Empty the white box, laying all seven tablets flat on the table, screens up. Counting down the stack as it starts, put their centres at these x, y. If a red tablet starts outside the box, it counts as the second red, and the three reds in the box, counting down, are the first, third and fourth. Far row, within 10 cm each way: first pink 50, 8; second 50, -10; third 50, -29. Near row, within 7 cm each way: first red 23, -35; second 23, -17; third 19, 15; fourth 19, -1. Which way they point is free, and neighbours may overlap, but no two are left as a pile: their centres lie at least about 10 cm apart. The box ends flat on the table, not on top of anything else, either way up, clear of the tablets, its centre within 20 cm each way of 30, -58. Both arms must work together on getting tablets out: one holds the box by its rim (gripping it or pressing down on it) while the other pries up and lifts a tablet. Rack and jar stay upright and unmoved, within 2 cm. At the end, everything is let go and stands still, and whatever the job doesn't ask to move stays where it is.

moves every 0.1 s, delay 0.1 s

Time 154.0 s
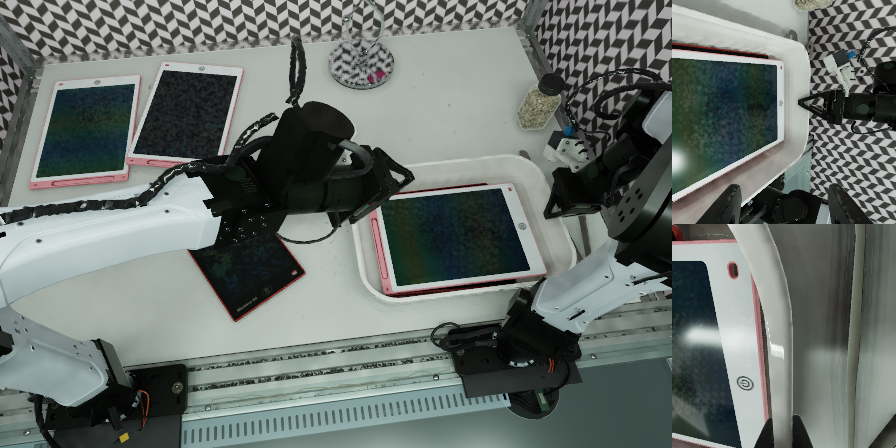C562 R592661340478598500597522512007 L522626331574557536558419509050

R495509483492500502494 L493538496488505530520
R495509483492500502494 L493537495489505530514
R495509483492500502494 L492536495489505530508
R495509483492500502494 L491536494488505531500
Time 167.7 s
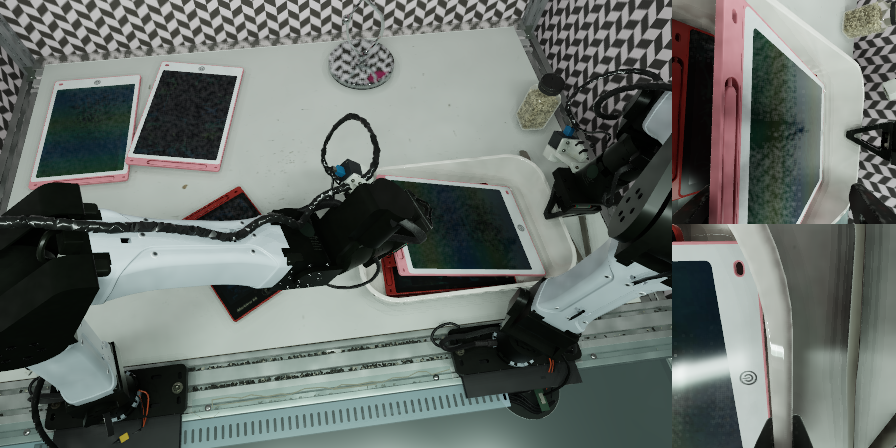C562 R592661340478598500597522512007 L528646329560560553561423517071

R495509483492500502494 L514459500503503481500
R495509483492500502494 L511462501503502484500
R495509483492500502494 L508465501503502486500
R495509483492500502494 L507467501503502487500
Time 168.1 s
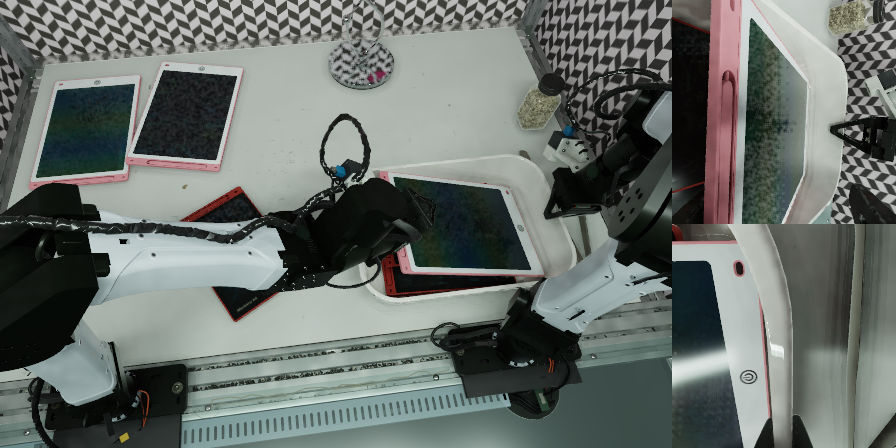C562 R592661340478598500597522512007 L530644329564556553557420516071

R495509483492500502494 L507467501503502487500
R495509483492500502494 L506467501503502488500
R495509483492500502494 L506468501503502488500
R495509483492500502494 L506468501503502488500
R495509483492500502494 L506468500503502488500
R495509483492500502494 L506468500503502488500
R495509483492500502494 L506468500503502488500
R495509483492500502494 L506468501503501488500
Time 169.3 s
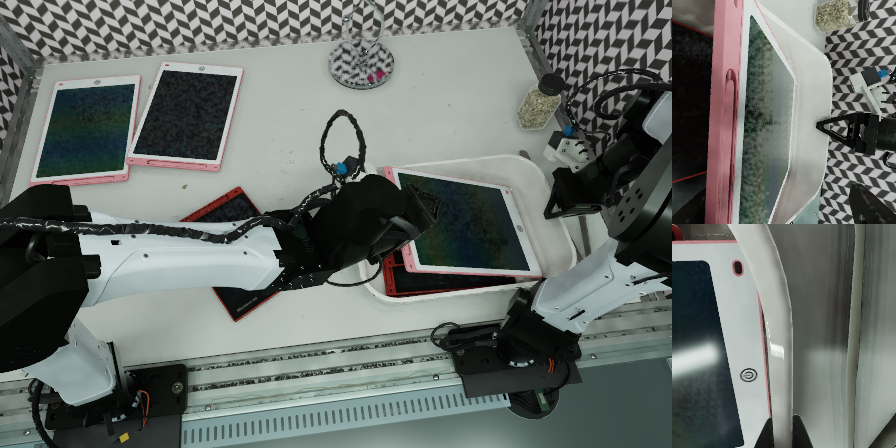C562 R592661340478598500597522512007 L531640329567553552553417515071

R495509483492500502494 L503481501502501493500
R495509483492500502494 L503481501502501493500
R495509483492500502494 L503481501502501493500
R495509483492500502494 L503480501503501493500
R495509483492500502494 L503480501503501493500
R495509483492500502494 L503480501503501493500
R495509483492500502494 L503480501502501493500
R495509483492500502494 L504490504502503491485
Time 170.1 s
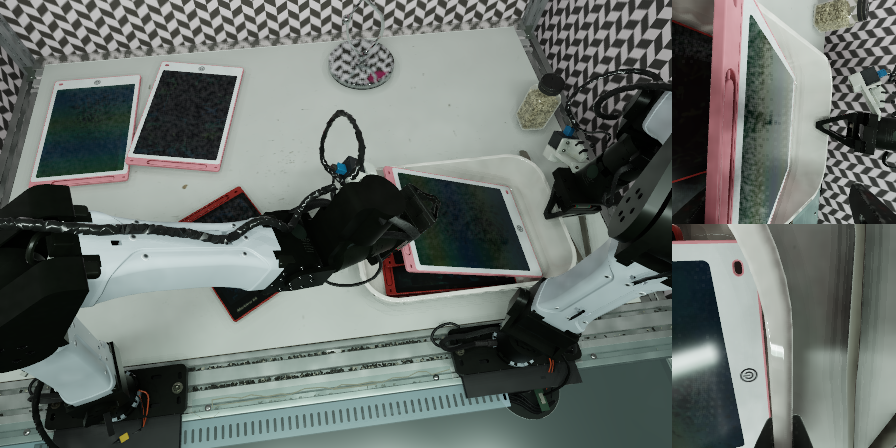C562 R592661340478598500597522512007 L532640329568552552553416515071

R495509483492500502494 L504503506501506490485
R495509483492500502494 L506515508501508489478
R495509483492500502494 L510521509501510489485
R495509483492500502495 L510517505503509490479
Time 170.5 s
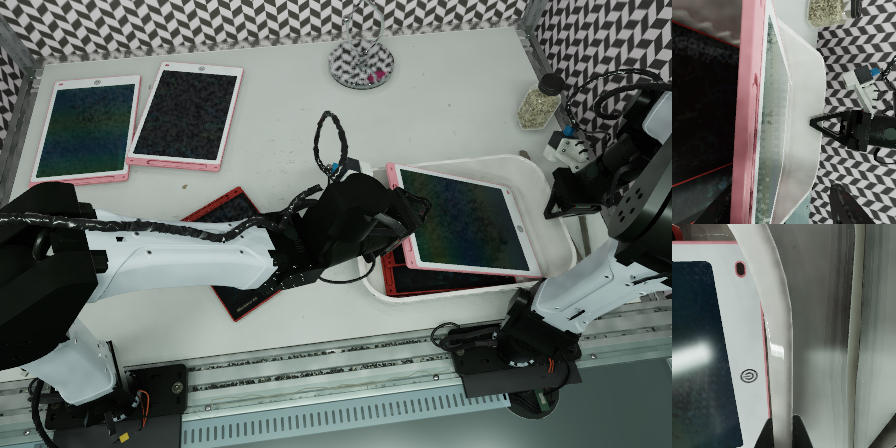C562 R592661340478598500597522512007 L531642330573548549548413514045

R495509483492500502494 L507508501504508492486
R495509483492500502494 L504498499505506492479
R495509483492500502494 L503493500505505492485
R495509483492500502494 L500497501505504493478
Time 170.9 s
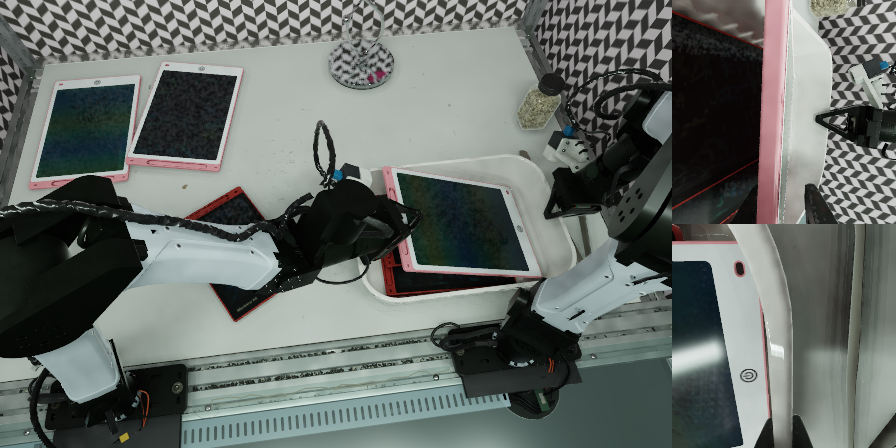C562 R592661340478598500597522512007 L532647331578543545543410511014

R495509483492499502494 L498501501505504495485
R495509483492500502494 L499500501504503496494
R495509483492500502494 L500499501503502497494
R495509483492500502494 L500480502504502495494
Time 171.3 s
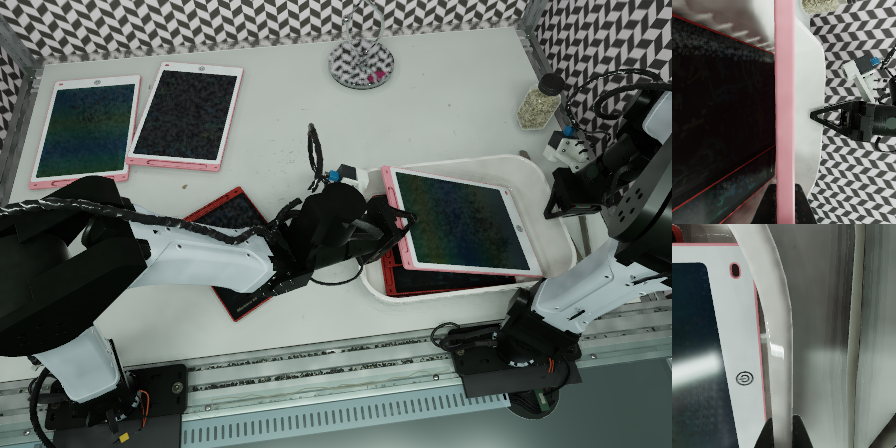C562 R592661340478598500597522512007 L530647331580540545541409509006

R495509483492500502494 L499461503506502492494
R495509483492500502494 L489443502506502491494
R495509483492500502494 L481427501507502489494
R495509483492500502494 L475417500507502488494
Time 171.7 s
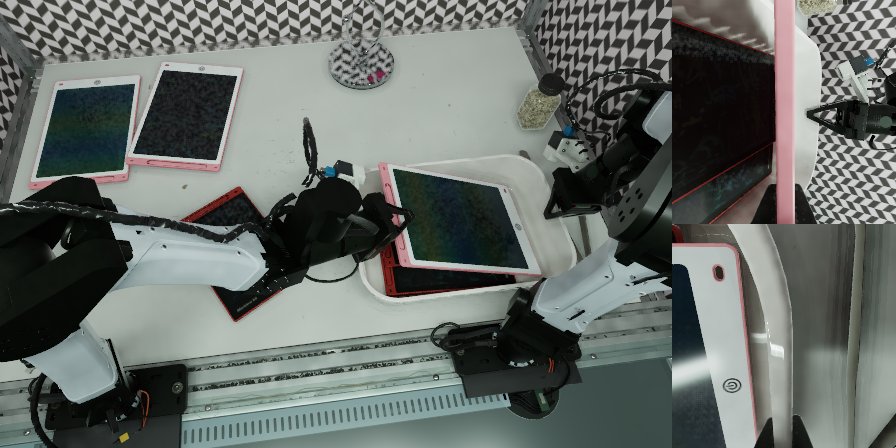C562 R592661340478598500597522512007 L527640331581539545539408508006

R495509483492500502494 L473419499507502489494
R495509483492500502494 L482446498505502493494
R495509483492500502494 L492472497503502496494
R495509483492500502494 L501490498502503498494
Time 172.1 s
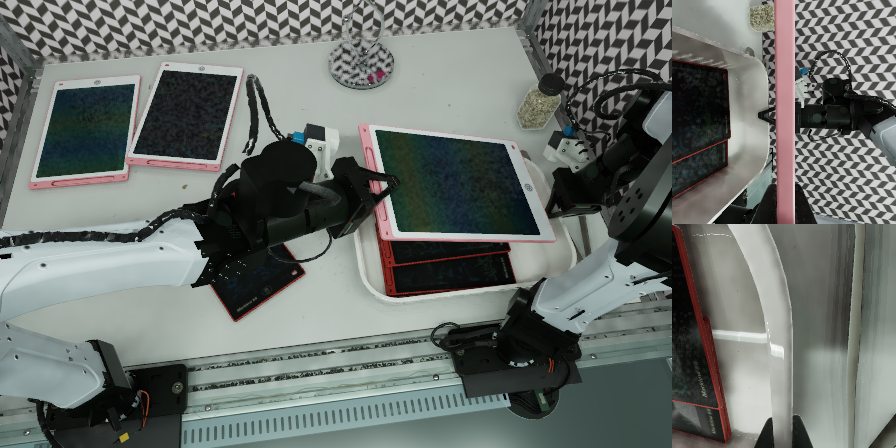C562 R592661340478598500597522512007 L520621331583530547531405504006

R495509483492500502494 L503493499502503498494
R495509483492500502494 L504489500503502497494
R495509483492500502494 L504486501504502496494
R495509483492500502494 L504485502504501495494
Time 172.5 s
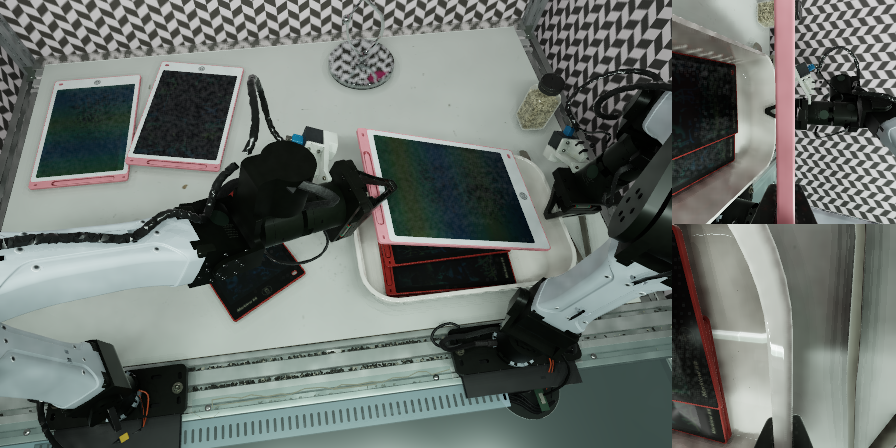C562 R592661340478598500597522512007 L519623330583533546534406506006

R495509483492500502494 L505484502505501495494
R495509483492500502494 L505483502505501494494
R495509483492500502494 L505483503505501494494
R495509483492500502494 L504483503505501494494
R495509483492500502494 L505483503505501494494
R495509483492500502494 L505483502505501494494
R495509483492500502494 L505483502505501494494
R495509483492500502494 L505483503505501494494
R495509483492500502494 L505483503505501494494
R495509483492500502494 L505483503505501494494
R495509483492500502494 L505483503505501494494
R495509483492500502494 L505483503505501494494
R495509483492500502494 L505483502505501494494
R495509483492500502494 L505484502504501495494
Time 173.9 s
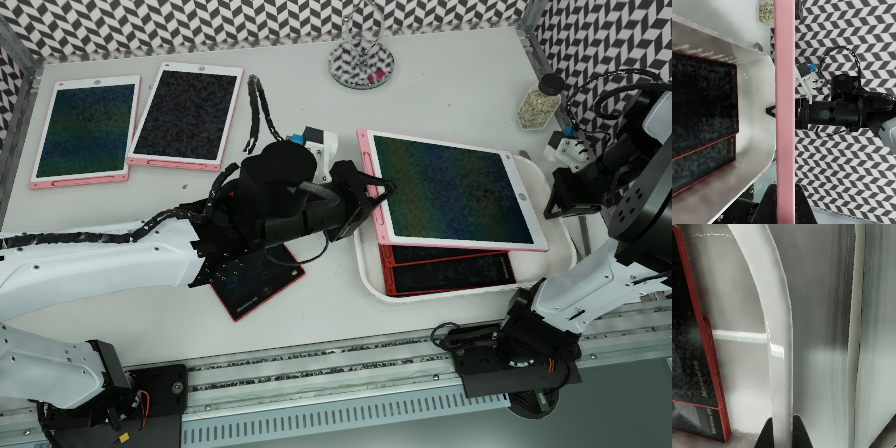C562 R592661340478597500597522512007 L519623330583533546534406506006

R495509483492500502494 L504487502503501496494
R495509483492500502494 L503490502503501497494
R495509483492500502494 L503490502502501497494
R495509483492500502494 L503490502502501497494
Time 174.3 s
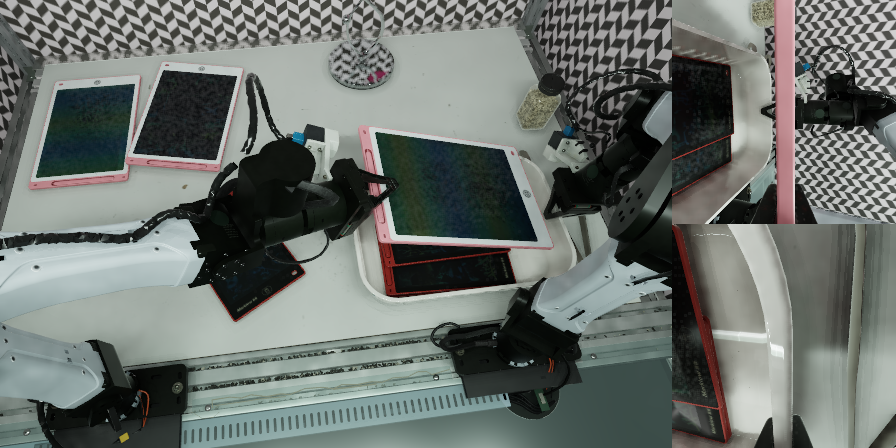C562 R592661340478597500597522512007 L520622330583531545533406504006

R495509483492500502494 L503490502502500497494
R495509483492500502494 L503490502502500497494
R495509483492500502494 L503490502502500497494
R495509483492500502494 L491484510502495497494
R495509483492500502494 L480478519502490497494
R495509483492500502494 L469478527502485497494
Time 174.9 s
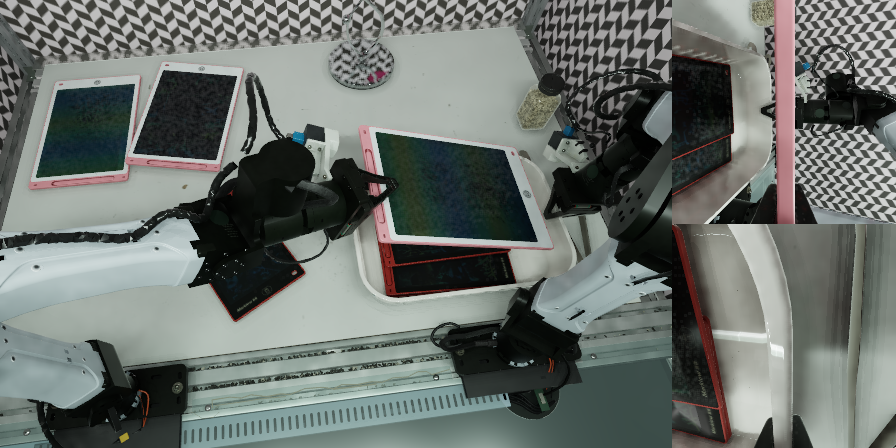C562 R592661340478597500597522512007 L519622331583531546533406504006

R495509483492500502494 L461479530502482497494
R495509483492500502494 L459483529501481497494
R495509483492500502494 L458493528499482498494
R495509483492500502494 L458499529498482499494
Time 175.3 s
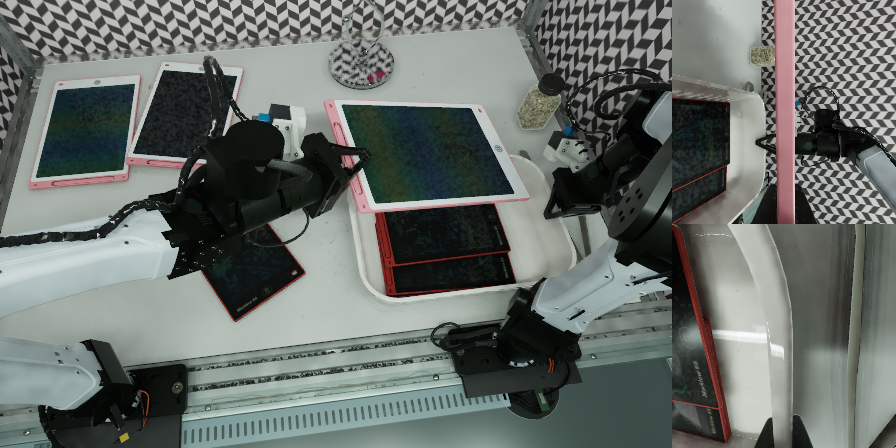C562 R592661340478597500597522512007 L509616339576527559530405506006

R495509483492500502494 L458501529498482500494
R495509483492500502494 L470499520498487499494
R495509483492500502494 L470497520499488499494
R495509483492500502495 L468497522499487498494
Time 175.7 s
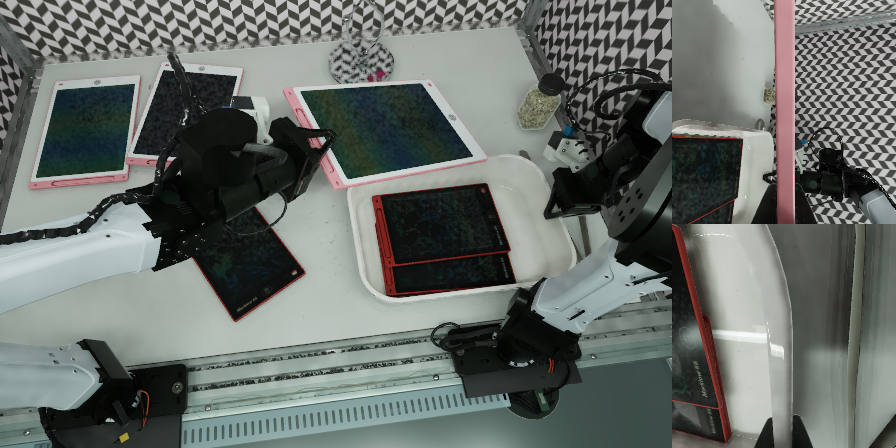C562 R592661340478597500597522512007 L498617348566529570530405512006

R495509483492500502495 L463499527499486498494
R495509483492500502494 L471498520499488498494
R495509483492500502494 L472498520500489498494
R495509483492500502494 L471499522500490498494
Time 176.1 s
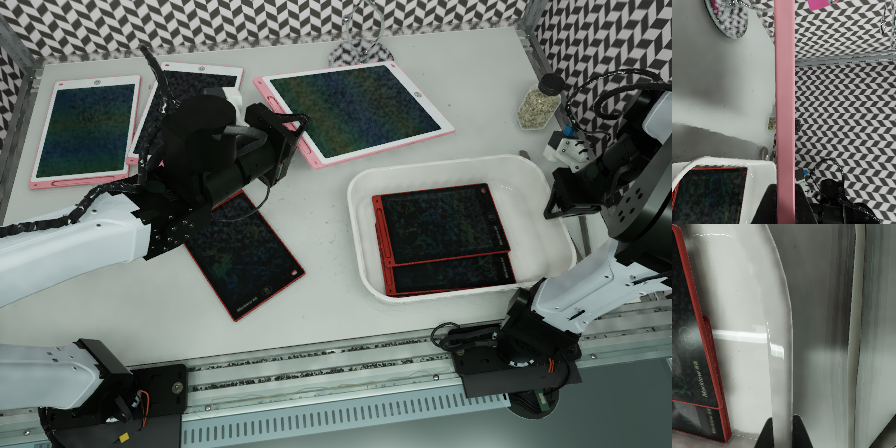C562 R592661340478597500597522512007 L487618356555530578528406516006

R495509483492499502495 L468501527500489498494
R495509483492500502495 L475501521500491498494
R495509483492500502494 L478504522500493499494
R495509483492500502494 L477505525501493499494
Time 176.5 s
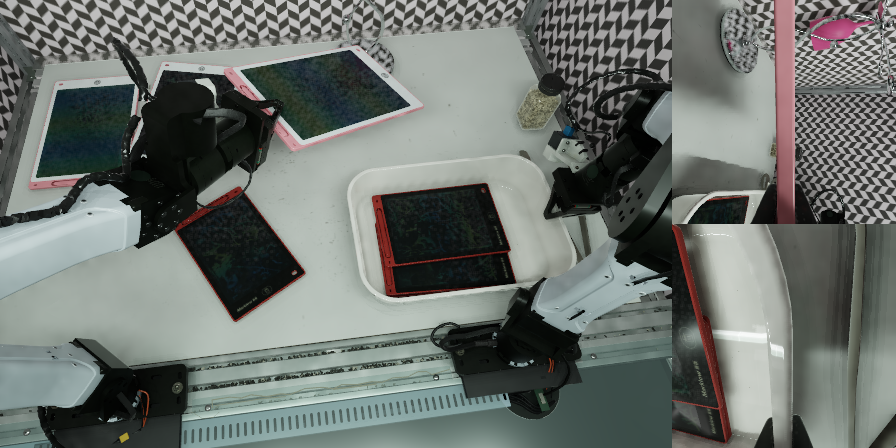C562 R592661340478597500597522512007 L478619363548531582527406519006

R495509483492500502494 L474505530501493499494
R495509483492500502494 L480501524502494499494
R495509483492500502494 L481498524503496498494
R495509483492500502495 L481496526505497498494
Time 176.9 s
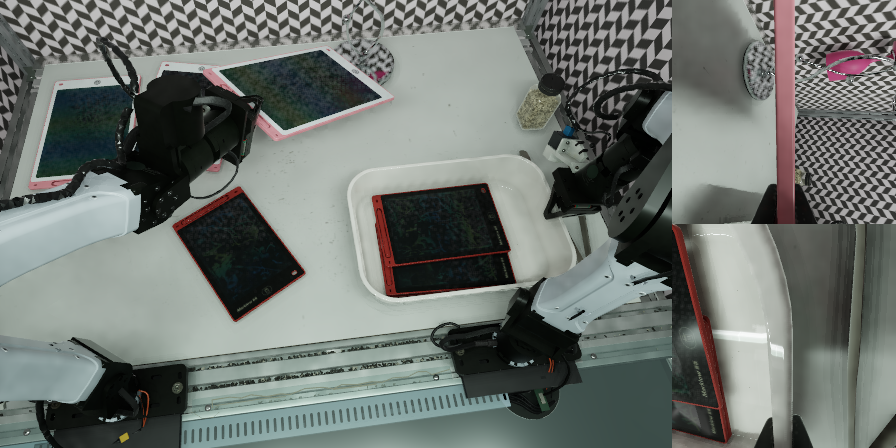C562 R592661340478597500597522512007 L469625370540534585526407525006

R495509483492499502494 L478497531505497498494
R495509483492499502494 L483493525505497498494
R495509483492500502494 L484493525505497499494
R495509483492500502495 L484492527507499498494
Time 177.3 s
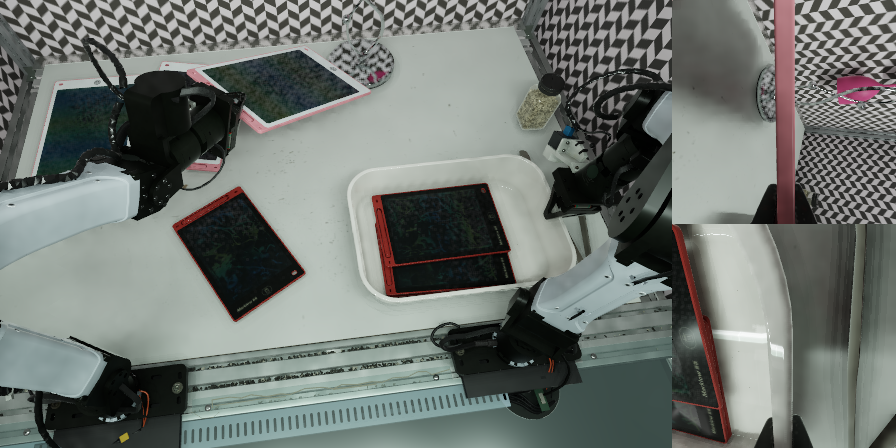C562 R592661340478597500597522512007 L460630377535536587525408529006

R495509483492499502494 L481496532507499498494
R495509483492500502495 L484495525506499498494
R495509483492500502495 L484500523506499499494
R495509483492500502495 L486501523507500499494
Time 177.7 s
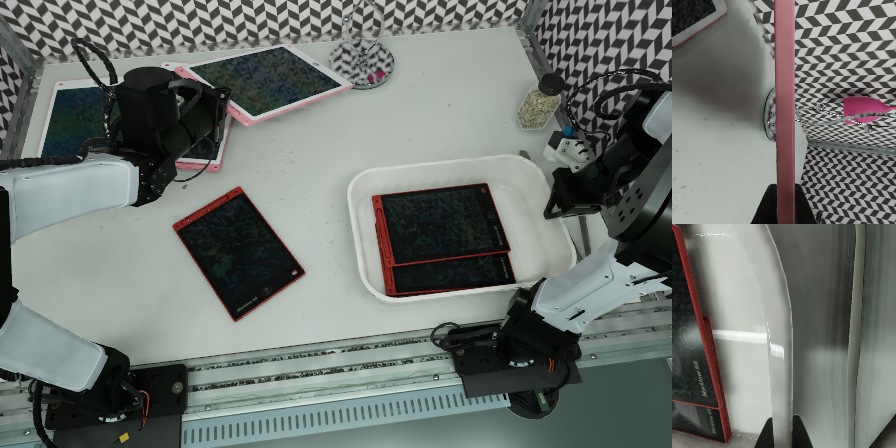C562 R592661340478597500597522512007 L452635384531536588524408530006

R495509483492500502494 L490500521507501499494
R495509483492500502495 L491504517506500499494
R495509483492500502494 L492504515506500499494
R495509483492499502494 L496507510506501499494
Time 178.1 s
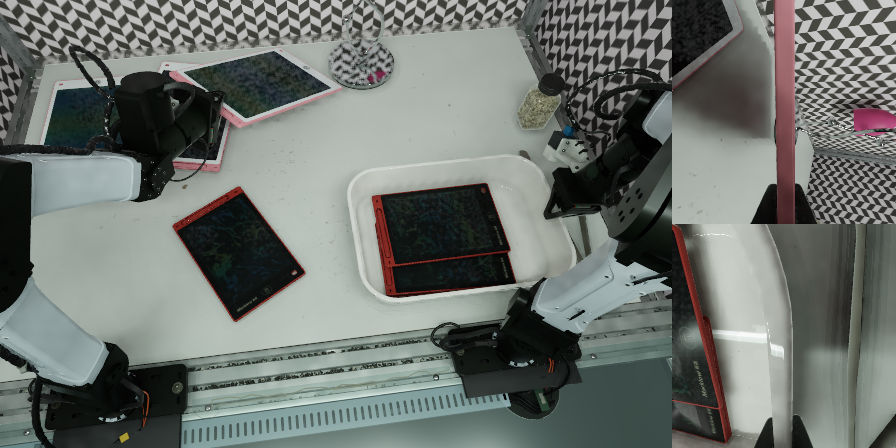C562 R592661340478597500597522512007 L449641388531536588525408529006

R495509483492500502495 L498514505505501499494
R495509483492500502495 L499519500503501499494
R495509483492499502495 L499524497
R495509483492500502494 L499522497498501502514
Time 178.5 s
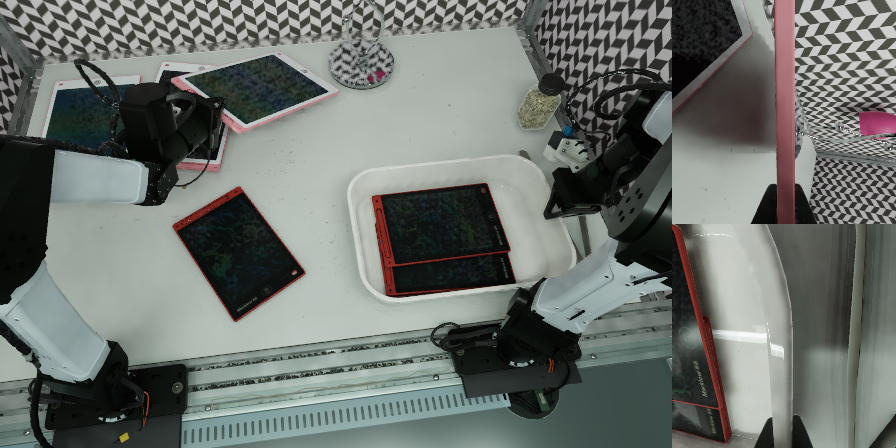C562 R592661340478597500597522512007 L448647389531535588524407528006

R495509483492500502495 L498518497495501505509
R495509483492500502495 L498514497493500507521
R495509483492500502494 L497519496489500509513
R495509483492500502495 L497525495485500512515
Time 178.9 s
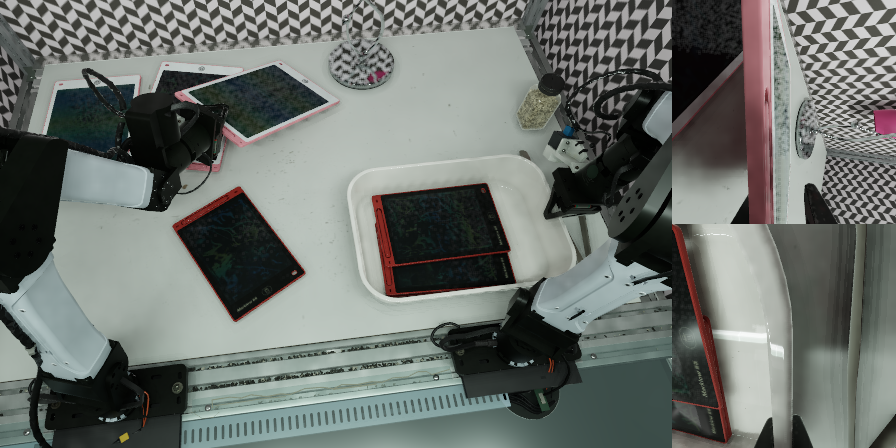C562 R592661340478597500597522512007 L448652388531539587527409531025

R495509483492500502495 L495530495482499515507
R495509483492500502494 L494534493481499517510
R495509483492499502495 L495539491479499518507
R495509483492500502494 L495545489477499519511
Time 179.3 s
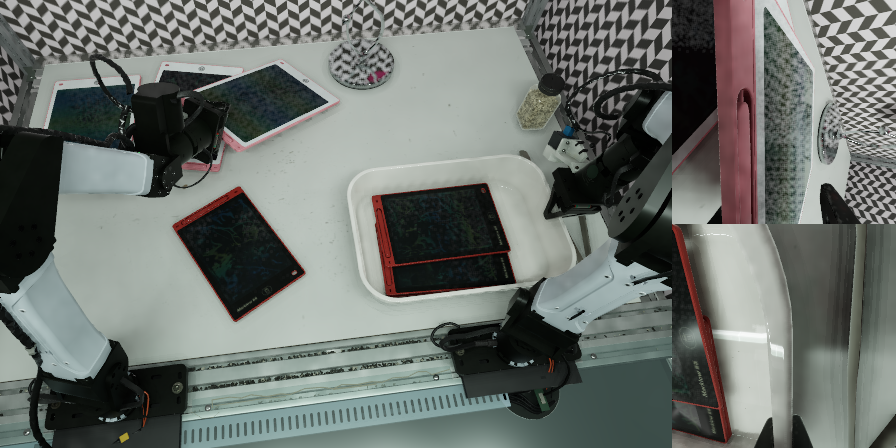C562 R592661340478597500597522512007 L447655389527550582536416540040

R495509483492500502495 L495550488476499520507
R495509483492499502494 L487544479479499516500
R495509483492500502495 L479535470483500513500
R495509483492500502495 L473526464486499510500
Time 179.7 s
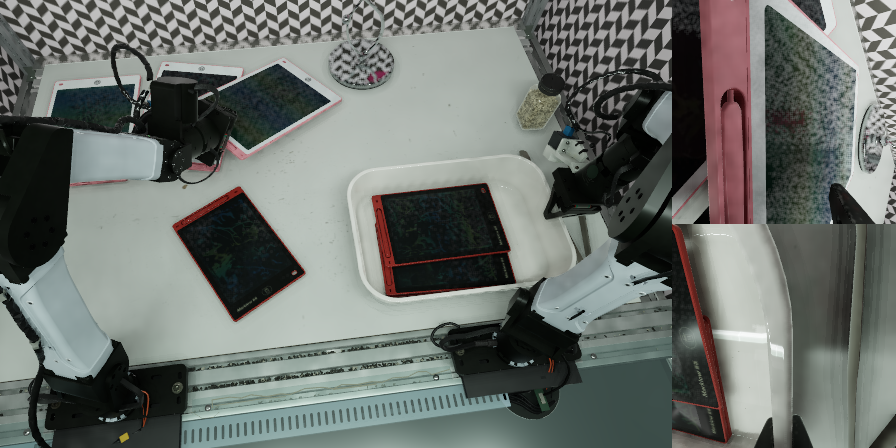C562 R592661340478597500597522512007 L447662389520564574545427551049

R495509483492499502494 L472519462488500508500
R495509483492500502494 L473502468491499507500
R495509483492500502495 L478489474493500506500
R495509483492500502495 L486476477492500506500
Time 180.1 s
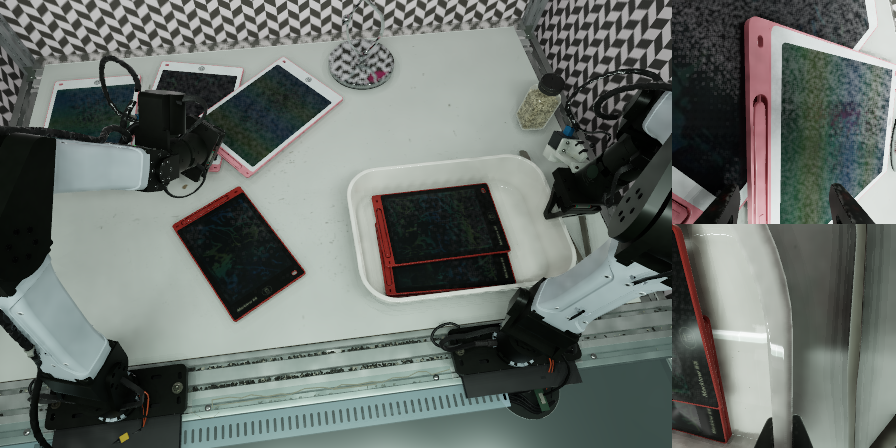C562 R592661340478597500597522512007 L440662382516568571549432555049

R495509483492500502495 L490472477489500506500
R495509483492500502495 L493485479488500505500
R495509483492500502495 L493497482489500505500
R495509483492500502495 L493515480488500505500
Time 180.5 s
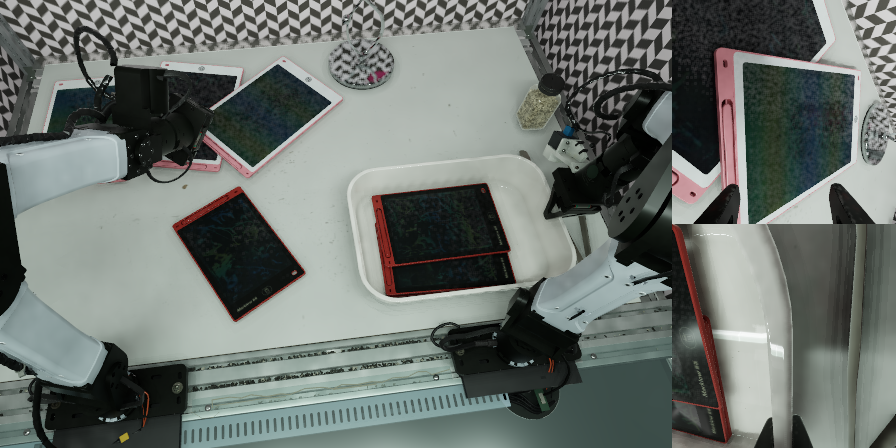C562 R592661340478597500597522512007 L439651381516568572550432553049

R495509483492500502495 L493521480488499505500
R495509483492500502495 L494518484490499504500
R495509483492500502495 L494516485491499504500
R495509483492500502495 L493516486491499504500
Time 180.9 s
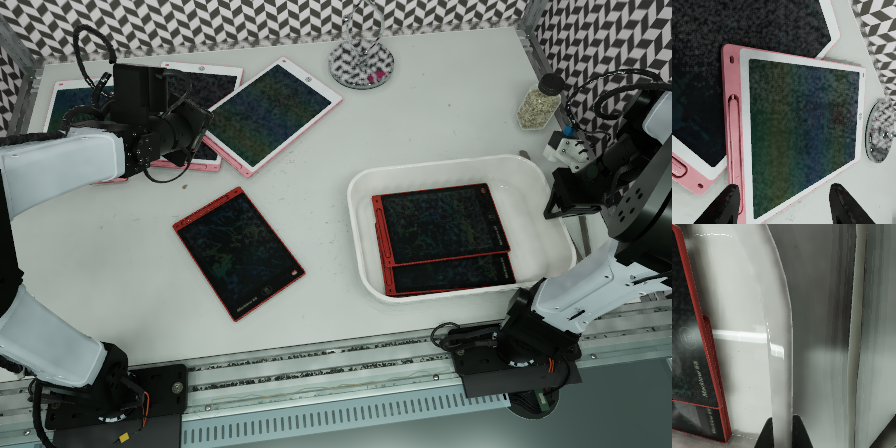C562 R592661340478597500597522512007 L439651380515570570551434555049

R495509483492500502495 L493516486491499504500
R495509483492500502495 L494515486491499504500
R495509483492499501495 L494515486491499504500
R495509483492499502495 L494515486492499503500
R495509483492500502495 L494514487492499503500
R495509483492500502495 L494514487492499503500
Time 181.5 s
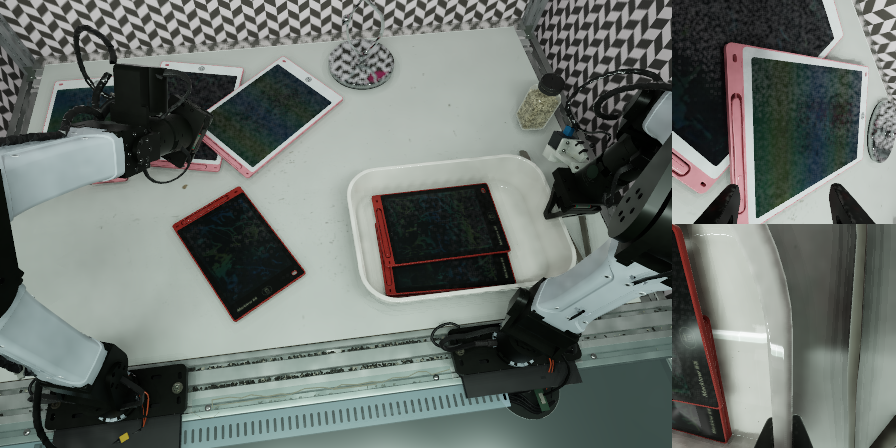C562 R592661340478597500597522512007 L439651379515570569551434556049

R495509483492499502495 L494514487492499503500
R495509483492500502495 L494514487492499503500
R495509483492500501495 L494514487492499503500
R495509483492500501495 L495513488493499503500
R495509483492499502495 L495511490494499503500
R495509483492499502495 L496508492496499502500
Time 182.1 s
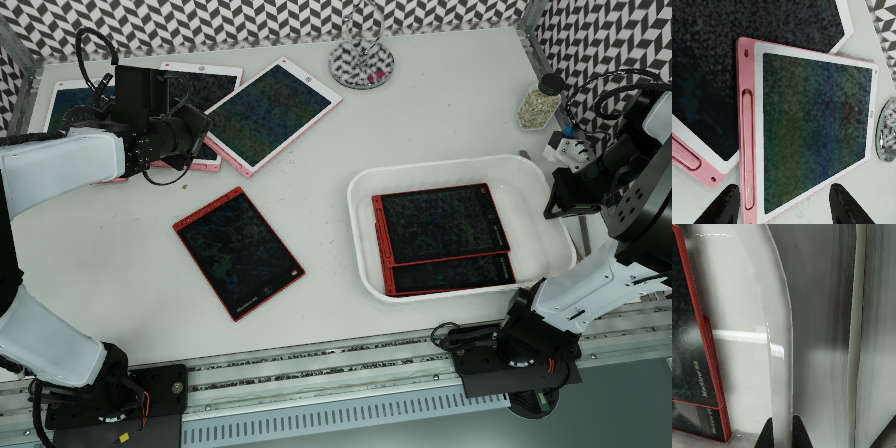C562 R592661340478597500597522512007 L439653378514573567551437558049

R495509483492499501495 L497506494497500502500
R495509483492500501495 L497506495497500502500
R495509483492500501495 L497506495497500502500
R495509483492500502495 L497505495497499501500
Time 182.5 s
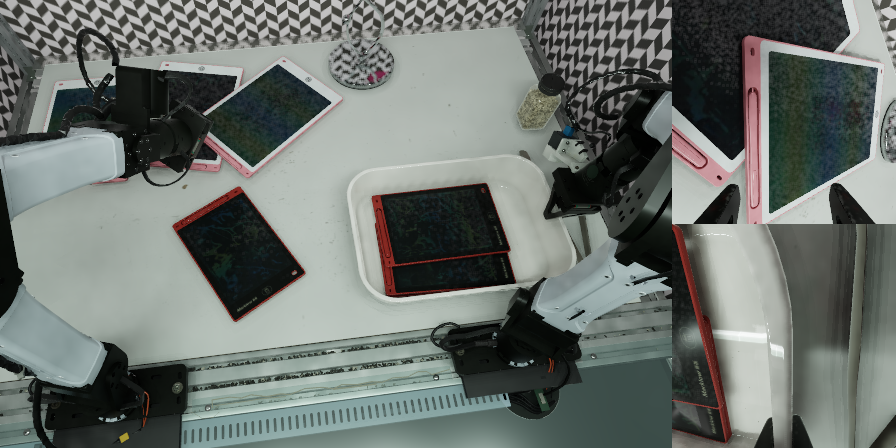C562 R591661340478597500597522512007 L438654377514574566552438559049

R495509483492499502495 L497505495
R495509483492499501495 L497504496
R495509483492500501495 L498504496
R495509483492500501495 L507500489497504502500
R495509483492499502495 L516495482496509502500
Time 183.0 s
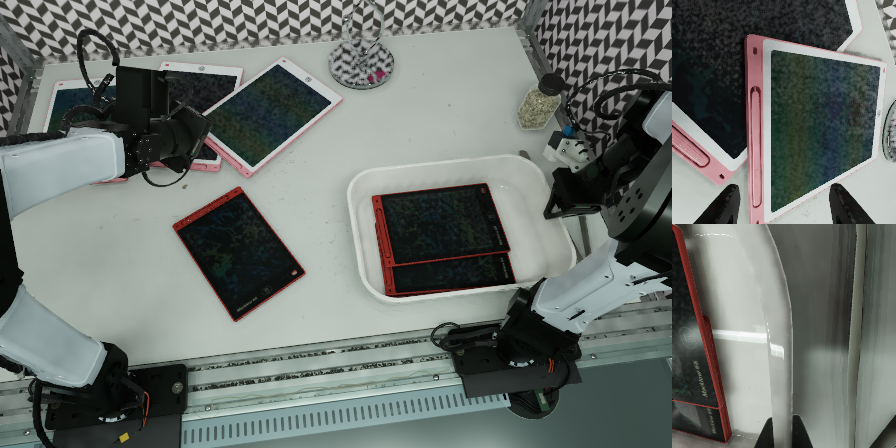C562 R591661340478597500597522512007 L438654377514574565552439559049

R495509483492499502495 L526490474495514502500
R495509483492499501495 L535485470495518502500
R495509483492500501495 L536486472494518502500
R495509483492500501495 L536487472493519502500
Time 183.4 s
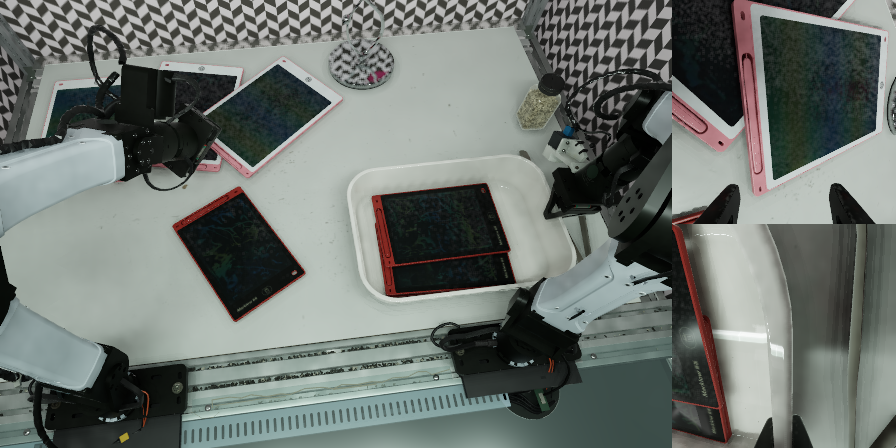C562 R591661340478597500597522512007 L446650370520577561561442553049

R495509483492499501495 L537488472493519503500
R495509483492499501495 L535489472493518503500
R495509483492499502495 L537489471492517503494
R495509483492500502495 L538489472492517503494
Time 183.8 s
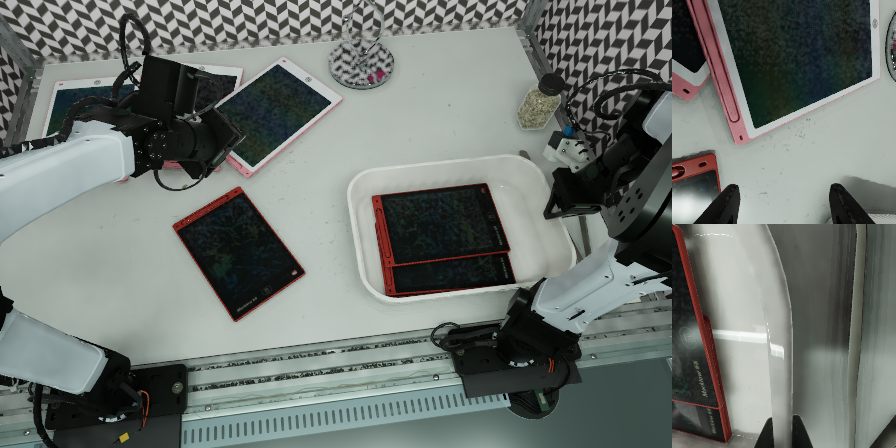C562 R591661340478597500597522512007 L456647365527580554570446545048

R495509483492500501495 L539489471492517504500
R495509483492500501495 L540493471491516505500
R495509483492499501495 L539498471490515506500
R495509483492499501495 L538503471488514507500
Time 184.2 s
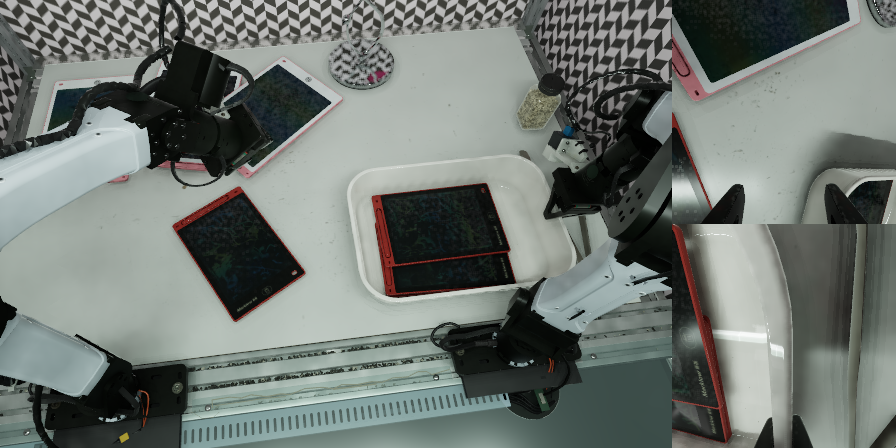C562 R591661340478597500597522512007 L472640359534582545579449533043

R495509483492499501495 L525509476489510507500
R495509483492500501495 L524509476490508507494
R495509483492500501495 L527509475490508507494
R495509483492499501495 L536506474490510508500
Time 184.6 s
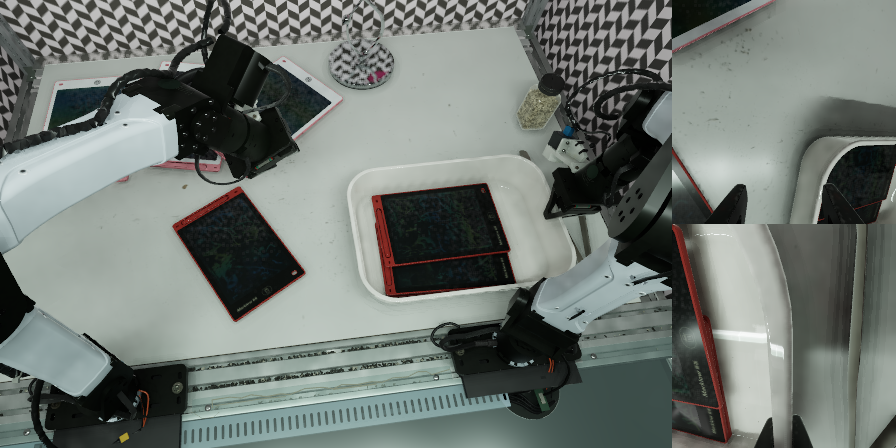C562 R591661340478597500597522512007 L482640353535587535585454527038

R495509483492499501495 L527507479491507507500
R495509483492499501495 L524509479491504507500
R495509483492500501495 L523510477491503508500
R495509483492500501495 L530510475491504509500
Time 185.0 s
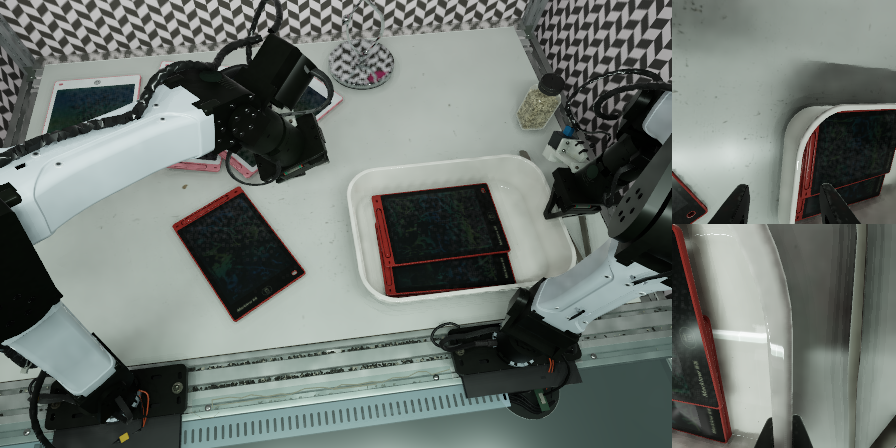C562 R591661340478597500597522512007 L493639349535589528589459521038

R495509483492499501495 L524510478492503508500
R495509483492499501495 L522512477492502509495
R495509483492499501495 L521513476491500510495
R495509483492500501495 L527513474492501510500
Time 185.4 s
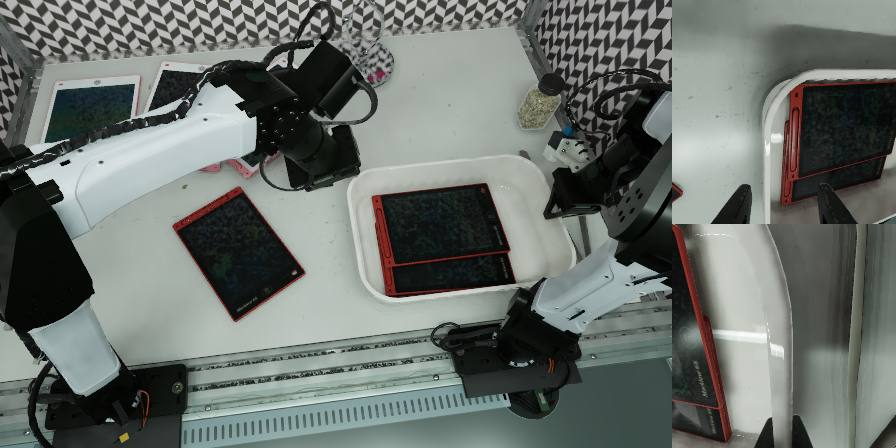C562 R591661340478597500597522512007 L503639344534592522591463516035

R495509483492500501495 L520513476492501509500
R495509483492499501495 L516516475492500509500
R495509483492499501495 L513516477493499509500
R496509483492499501495 L515517478494499509500
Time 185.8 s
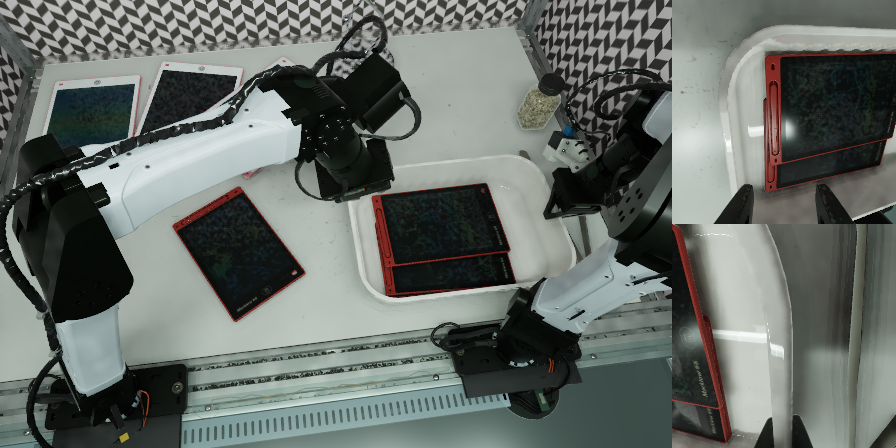C562 R591661340478597500597522512007 L514640338530594516593467514034

R495509483492500501495 L514517479494499509500
R495509483492500501495 L510516480494499508500
R495509483492500501495 L503514486495498508500
R495509483492499501495 L500515489496497507500
